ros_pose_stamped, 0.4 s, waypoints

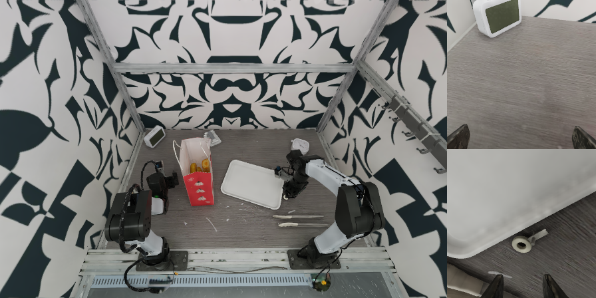R 264 -260 58, -3 0 -100, 63 -78 -2, 38. L 373 356 60, 89 17 -42, 19 -98 0, 92. Camera -131 69 882, 63 -1 -78, -1 -100 1
right_pose: {position: {x: 0.2635, y: -0.2599, z: 0.0581}, orientation: {x: -0.943, y: -0.332, z: 0.014, w: 0.005}}
right_gripper: {position: 0.0385}
left_pose: {position: {x: 0.3731, y: 0.3556, z: 0.0603}, orientation: {x: -0.840, y: -0.081, z: -0.535, w: 0.050}}
left_gripper: {position: 0.0920}

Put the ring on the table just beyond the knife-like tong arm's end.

right_pose: {position: {x: 0.2738, y: -0.2569, z: 0.0552}, orientation: {x: -0.969, y: -0.247, z: 0.006, w: 0.000}}
right_gripper: {position: 0.0394}
left_pose: {position: {x: 0.3732, y: 0.3557, z: 0.0605}, orientation: {x: -0.839, y: -0.081, z: -0.535, w: 0.050}}
